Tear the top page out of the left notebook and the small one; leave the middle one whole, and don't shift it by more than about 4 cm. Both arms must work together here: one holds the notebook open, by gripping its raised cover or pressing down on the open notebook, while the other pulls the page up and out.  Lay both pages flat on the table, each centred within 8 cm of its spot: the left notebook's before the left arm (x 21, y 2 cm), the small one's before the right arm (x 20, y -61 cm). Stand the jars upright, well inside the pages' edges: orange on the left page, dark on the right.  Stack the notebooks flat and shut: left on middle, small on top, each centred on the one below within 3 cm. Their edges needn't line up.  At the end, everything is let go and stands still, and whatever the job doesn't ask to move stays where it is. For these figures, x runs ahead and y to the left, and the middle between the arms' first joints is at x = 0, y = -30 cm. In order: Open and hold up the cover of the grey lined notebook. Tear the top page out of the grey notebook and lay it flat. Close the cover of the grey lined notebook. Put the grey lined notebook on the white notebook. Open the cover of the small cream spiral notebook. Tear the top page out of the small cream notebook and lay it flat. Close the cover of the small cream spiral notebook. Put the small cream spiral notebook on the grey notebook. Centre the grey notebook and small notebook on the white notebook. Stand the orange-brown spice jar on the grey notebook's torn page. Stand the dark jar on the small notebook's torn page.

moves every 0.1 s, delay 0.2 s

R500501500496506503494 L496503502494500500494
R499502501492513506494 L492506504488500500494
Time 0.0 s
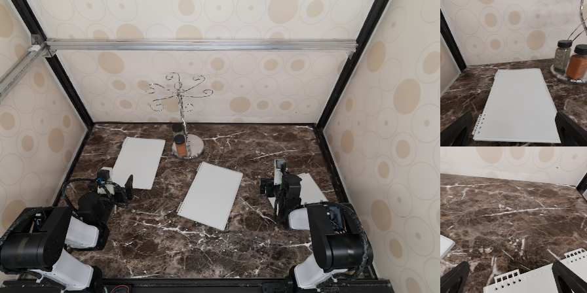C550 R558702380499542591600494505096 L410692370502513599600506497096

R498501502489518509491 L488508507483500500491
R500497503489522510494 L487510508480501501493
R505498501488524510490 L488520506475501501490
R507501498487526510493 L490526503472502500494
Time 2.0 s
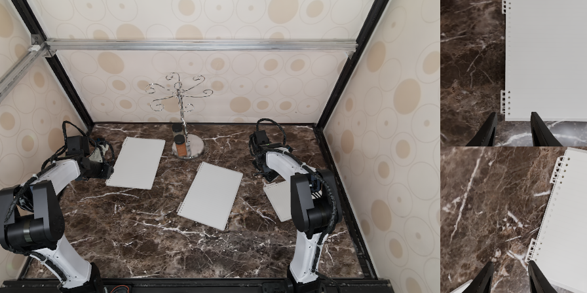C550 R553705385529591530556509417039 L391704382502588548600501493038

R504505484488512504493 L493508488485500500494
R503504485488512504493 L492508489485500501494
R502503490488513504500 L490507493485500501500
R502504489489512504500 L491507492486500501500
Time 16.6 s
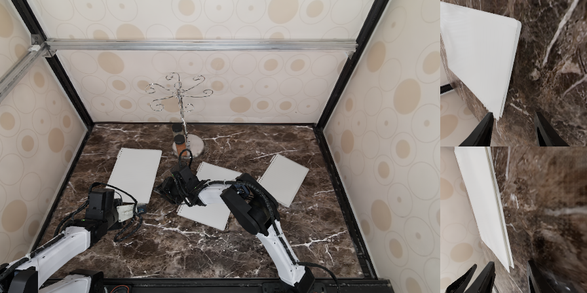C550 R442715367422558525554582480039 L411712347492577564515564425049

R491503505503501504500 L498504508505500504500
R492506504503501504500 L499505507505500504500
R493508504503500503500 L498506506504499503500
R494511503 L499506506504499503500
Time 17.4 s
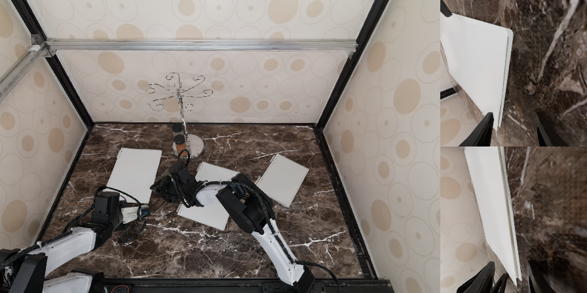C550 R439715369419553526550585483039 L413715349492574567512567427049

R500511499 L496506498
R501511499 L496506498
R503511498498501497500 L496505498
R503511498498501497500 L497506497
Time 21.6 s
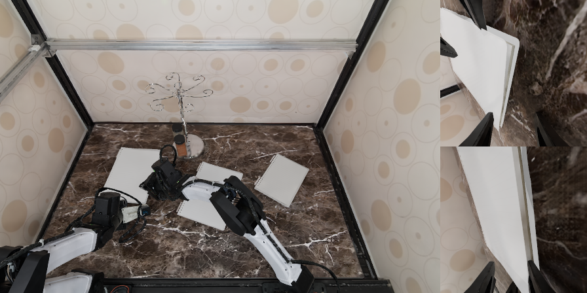C550 R427711369424560524556580478039 L412715350489572569512570429049

R472421511509500517500 L500503497
R473422511510499517500 L500503497
R479431508509499516500 L500503497
R488446507507499513500 L500503497
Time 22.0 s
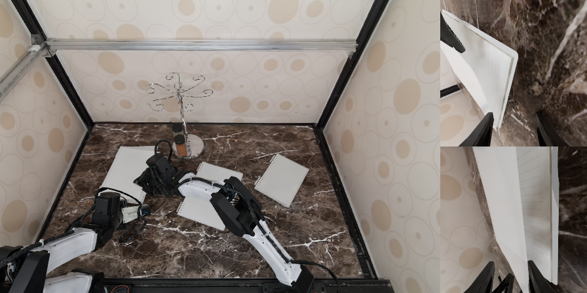C550 R422703370422557525553582479039 L412715350489572569512570429049

R484445508507500514500 L512495495
R478439509509500516500 L523487494498501500500
R474435509510499518500 L529481495
R477436507509499517500 L523481501501500496500
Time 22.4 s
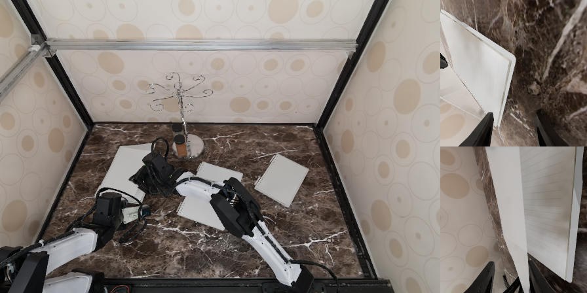C550 R420702370421556526552583479039 L414715348488573567509568427049

R477434507509499518500 L514484514505498495500
R476432508510499519500 L510486525508498493500
R476431508510499519500 L510488529509499494500
R478433507510499518500 L511486532511500493500
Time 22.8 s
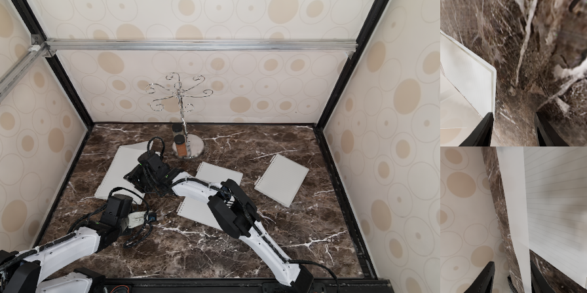C550 R415699370419552526549585480039 L417715344486578561507563422049

R483436507509499517500 L511488530511501493500
R487439507509499516500 L511490528510501493500
R490441507508499515500 L510492527509501493500
R500500500500500500500 L500500500500500500500
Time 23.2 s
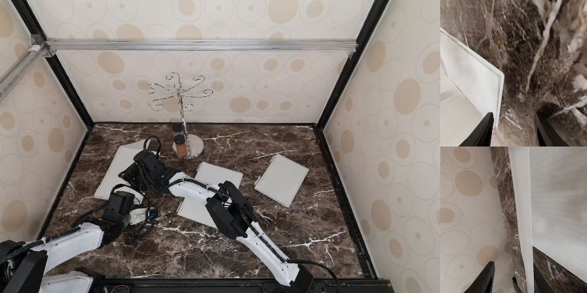C550 R412697370417549527546587481039 L418715347485577563507564423049

L500500500500500500500
R499496500 L500498492
R497479502503499505500 L501500493
R494461505506499509500 L501500494
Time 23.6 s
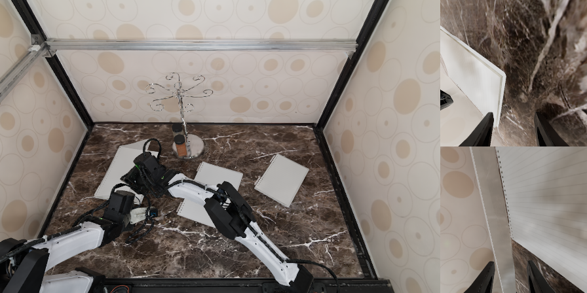C550 R414706369422557525552582477039 L417715347484576562507564423049

R492457506506499510500 L502500499
R492457506506499510500 L503500500
R493459506506499509500 L503500501
R494461505505500509500 L503500500
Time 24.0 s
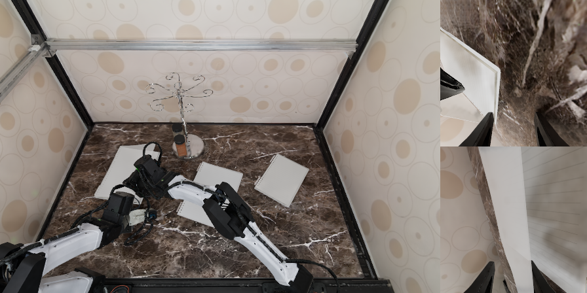C550 R414707369422557525552582477039 L416715346483577561507563423049

R496466505505500507500 L503500501
R497477503503500505500 L503500500
R499493502 L502500501
R501505500 L502499501
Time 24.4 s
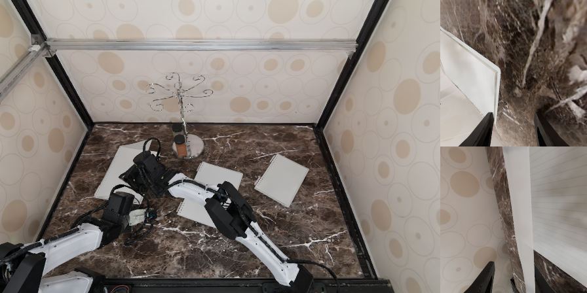C550 R412696370417549528545587482039 L416715346483577561507563423049

R501511499 L502500501
R501511499 L502500501
R499505499499500499500 L503493502
R497499500500500501500 L503486504502501498500
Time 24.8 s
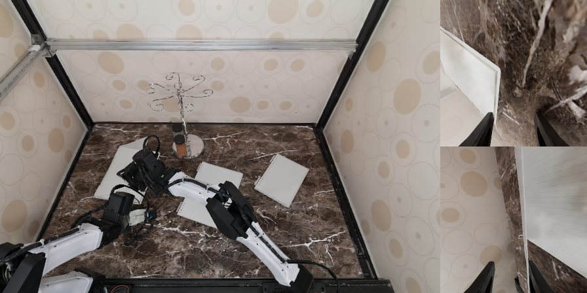C550 R412695371417548528544588482039 L416715346483577561507563423049

R495494501501500503500 L506485513505502495500
R494491502501500503500 L509485523508503493500
R494492502501500503500 L512484529511504492500
R494492502501500504500 L513485533512504491500
R495496501501500503500 L512485536513504492500
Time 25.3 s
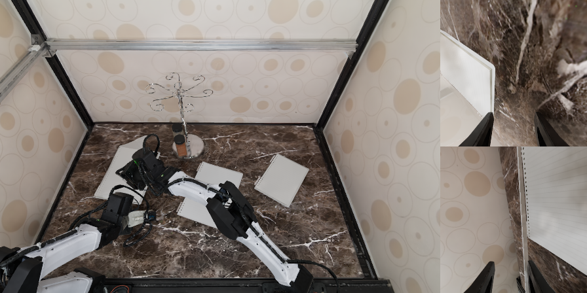C550 R411691371415545529542589484039 L416715344484579559507561421049

R495498501 L511485535513503492500
R495499501500500502500 L510486530512503494500
R500500500500500500500 L500500500500500500500
R500500500500500500500 L500500500
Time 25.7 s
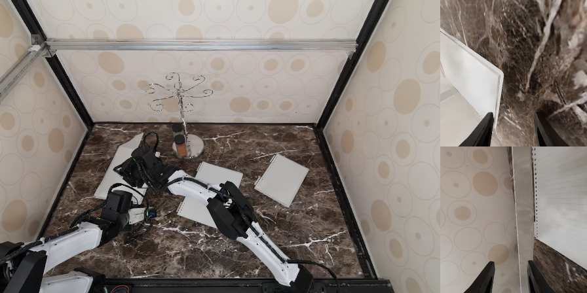C550 R409687372414541529539591486039 L417715347487578561508563422049

R500502500 L498498493
R501503500 L497500493
R501503500 L498500495
R501503500
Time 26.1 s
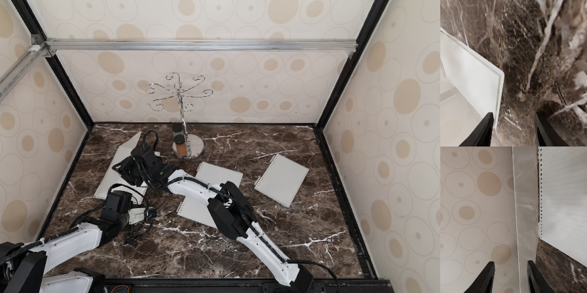C550 R409686372414541529538591486039 L417715346487578562509563423049

R500503499
R500503499
R497498501500500501500 L499492501502500499500
R494494503501501502500 L500484503504500498500
R490490504501501503500 L501477504507501497500
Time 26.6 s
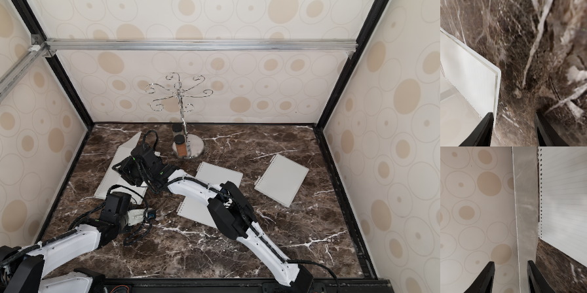C550 R409686372414541529538591486039 L417715346487578561508563422049

R488491505501501503500 L502469511511502496500
R491506503 L503469517513501495500
R495526501497501496500 L504470524514501496500
R497539499495501494500 L506471528515501496500
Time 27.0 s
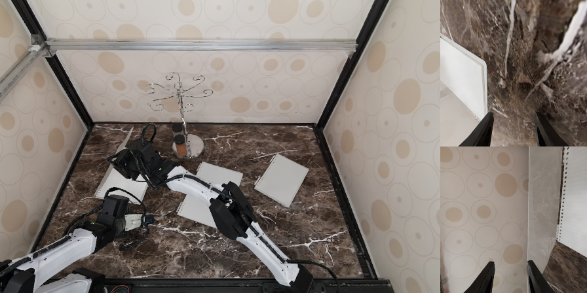C550 R407672374410530532529595492039 L415715340488582556508557419049

R497540498495501493500 L506470530516500496500
R497537498495501494500 L506469532517500496500
R497537498495501494500 L506469532517500496500
R498533498496500494500 L506469532517500496500
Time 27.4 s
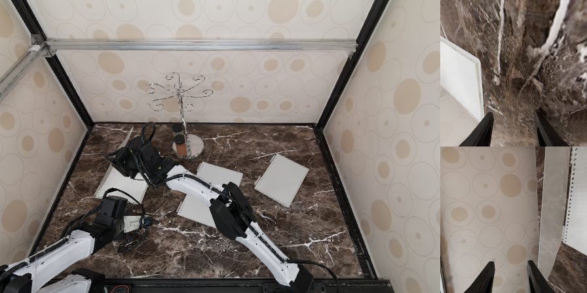C550 R406674374410531532530595491039 L415716339488583555508556417049

R499524498497500495500 L507470530517500497500
R500510499 L507474526515500497500
R500498500 L505482519511500498500
R500492501 L503489513507500499500
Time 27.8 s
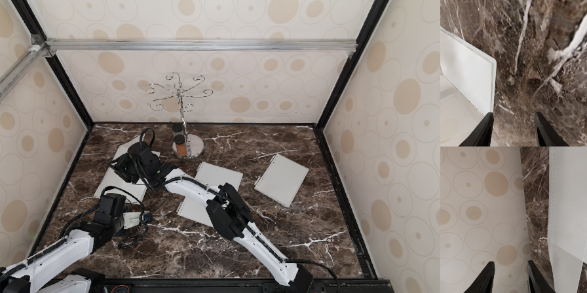C550 R406684373412538529536592486039 L416711343490578562509563423049

R500492501 L502493508505500499500
R500492501 L501496505
R500492501 L501499502
R500492501
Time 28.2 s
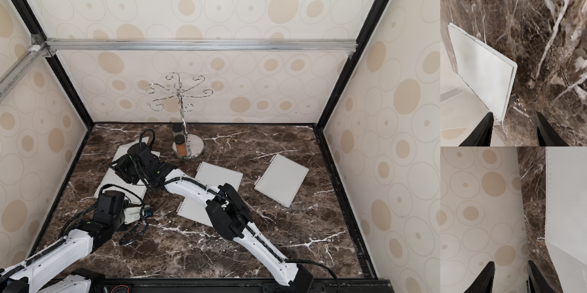C550 R406684373413539530536592486039 L417708347491574567510568427049

R500493501 L500502499
R500493500 L499502498
R500494501 L499502498
R500495501 L500502498
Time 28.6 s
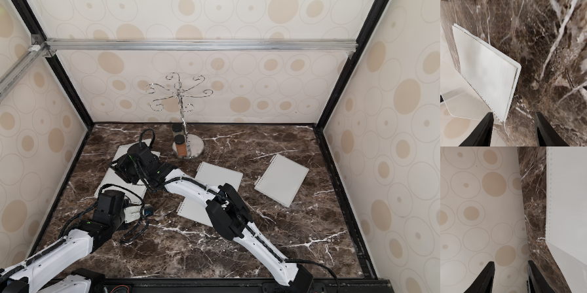C550 R406684373413538530536592487039 L417708347491573568510568427049

R500494501 L500502498
R500496500 L499502498
R500498500 L499502498
R500498500 L499502498
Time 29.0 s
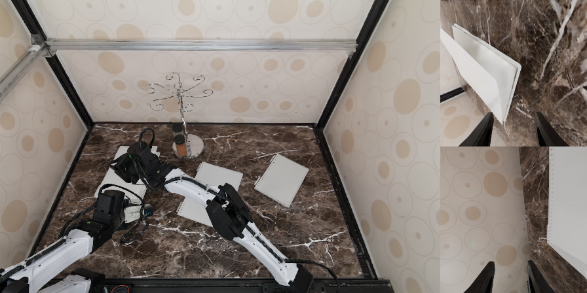C550 R406683373412538530535593487039 L417708347491573568510568427049

R500498500 L500502498
R500498500 L500502498
R500498500 L500502498
R500498500 L499502498
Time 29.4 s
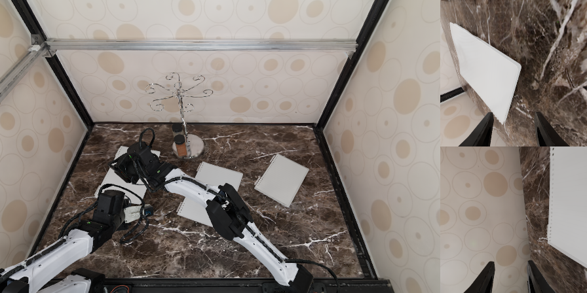C550 R406683373412538530535593487039 L417708347491573567510568427049

R500498500 L499502499
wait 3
R512506498499500498500
R524514496498501496500
R534520494498501494500
R536514495499500495500
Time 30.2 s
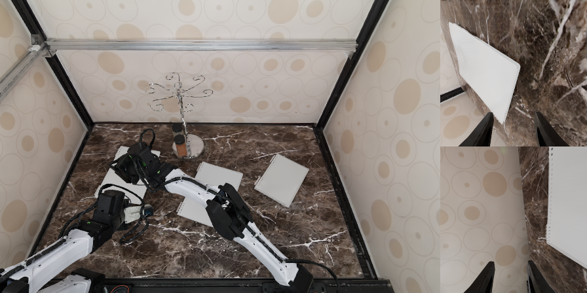C550 R408687371414541529539591485039 L417708347491573567510568427049

R536509498500500497500
R537509501500500497500
R536513500500500496500
R534517497500499496500
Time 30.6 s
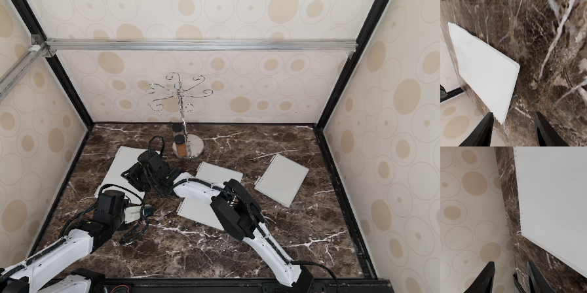C550 R420694369418549529546587482039 L417708347491574567510568427049

R530521494499499497500
R526523494499498498500
R519523496
R514521497
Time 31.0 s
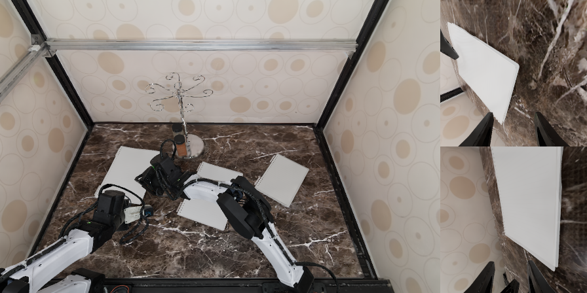C550 R430702367421555529551584481039 L417708347491574567510567427049

R510514498
R506513499
R504513500
R504516500
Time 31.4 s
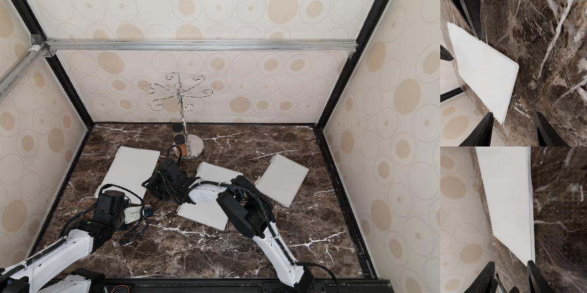C550 R433707367421555528552584482039 L417708347491574567510567427049

R505521499
R504526499
R503528499497499498500
R502532499496499497500
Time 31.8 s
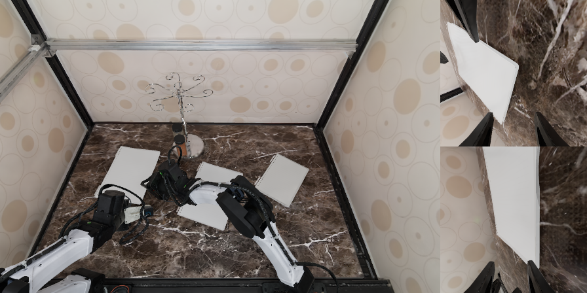C550 R432705367419551530549586484039 L417708347491574567510567427049

R501534500496500497500
R501530500496500497500
R501523500497500498500
R501518501
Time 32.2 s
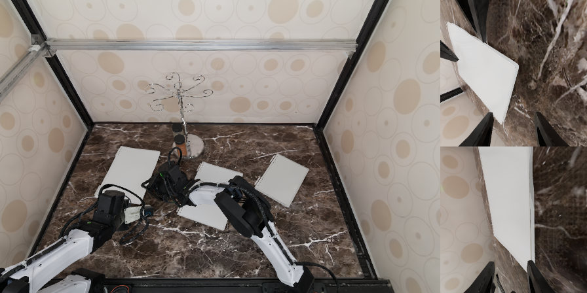C550 R432710367420553529550585483039 L417708347491574567510567427049

R502517501
R502518501
R503519500
R502518499
